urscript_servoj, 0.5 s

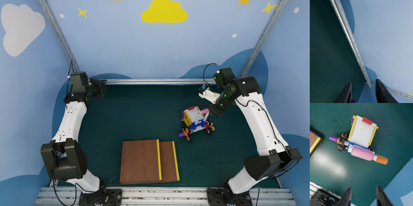R joints 15 93 111 -91 3 -30, 314 -234 287, 29 2 -96, 66 -73 19, 40. L joints 8 92 84 -22 23 -72, 483 311 295, 84 -26 -47, 42 -22 88, 35. Camera -126 36 892, 63 1 -78, 0 -100 -1
servoj([0.2616, 1.6308, 1.9374, -1.5848, 0.0443, -0.5206]) # right
rq_move(145) # right
servoj([0.1426, 1.6034, 1.4643, -0.3857, 0.4020, -1.2601]) # left
rq_move(158) # left

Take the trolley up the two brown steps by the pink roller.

servoj([0.1720, 1.6629, 1.9759, -1.5854, -0.1509, -1.0698]) # right
rq_move(143) # right
rq_move(159) # left
